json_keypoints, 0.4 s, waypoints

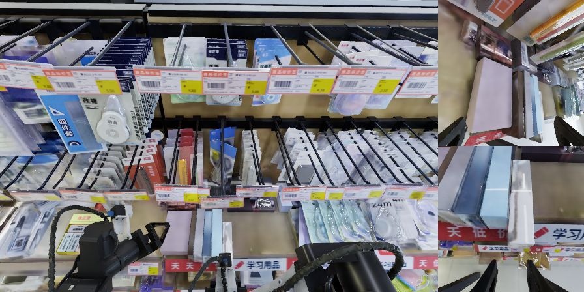R 121 -51 40, 76 -2 -64, -2 -100 2, 34. L 224 139 119, 72 -50 -49, -2 -71 70, 93. Camera -94 -14 749, 72 -5 -69, -5 -100 1
{"right": {"points": [29.0, -48.1, 117.0, 121.2, -23.8, 39.3, 120.3, -77.9, 40.1]}, "left": {"points": [138.2, 198.5, 178.0, 223.1, 98.5, 158.8, 225.0, 178.8, 79.7]}}

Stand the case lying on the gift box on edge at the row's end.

{"right": {"points": [39.0, -51.7, 120.2, 130.5, -38.9, 41.7, 128.7, -72.4, 41.3]}, "left": {"points": [138.2, 198.5, 178.0, 223.1, 98.4, 158.9, 225.0, 178.9, 79.6]}}
